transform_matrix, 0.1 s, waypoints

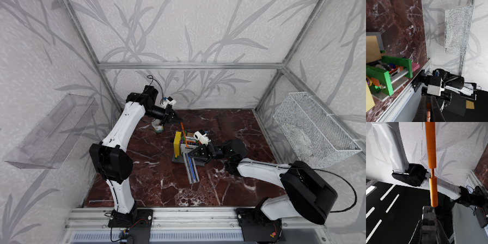R 196 25 284, -18 97 15, 8 17 -98, 16. L 363 69 312, -6 -90 -43, -9 -42 90, 5. Camera -51 61 800, 64 -1 -77, -1 -100 0
right matrix: 0.981 0.080 -0.178 0.196 0.163 0.167 0.972 0.025 0.107 -0.983 0.150 0.284; gripper: 0.016
left matrix: 0.994 -0.095 -0.061 0.363 -0.096 -0.421 -0.902 0.069 0.059 0.902 -0.428 0.312; gripper: 0.005

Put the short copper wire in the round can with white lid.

right matrix: 0.982 0.081 -0.173 0.197 0.157 0.169 0.973 0.026 0.108 -0.982 0.153 0.284; gripper: 0.000
left matrix: 0.957 -0.290 0.029 0.394 -0.089 -0.384 -0.919 0.094 0.277 0.877 -0.393 0.318; gripper: 0.000
